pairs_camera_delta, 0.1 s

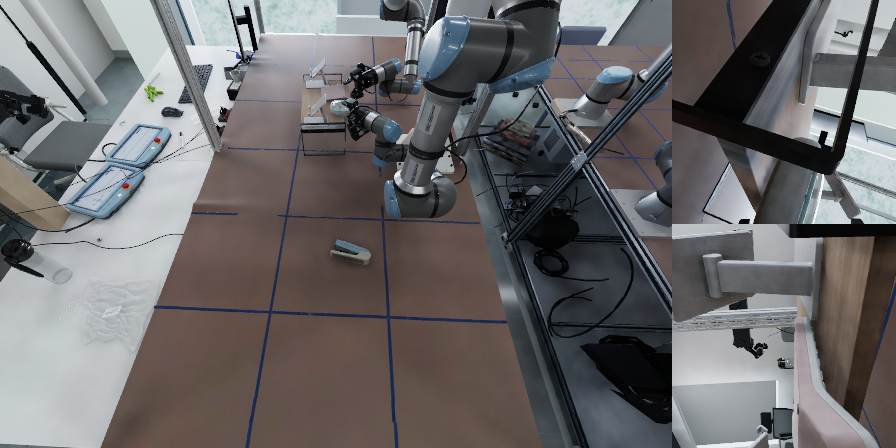R 45 -652 1457, -84 50 -21, 12 55 82, 71. L 48 -523 1360, -57 -54 62, -35 -53 -78, 69. Camera 1007, 0 -57 -83

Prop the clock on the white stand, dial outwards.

R: position x=+4 y=-12 z=-14 rotation rx=-0.2 ry=-3.1 rz=+2.1 grip=+1 | L: position x=-2 y=-2 z=-5 rotation rx=-0.1 ry=-0.1 rz=+0.1 grip=-1
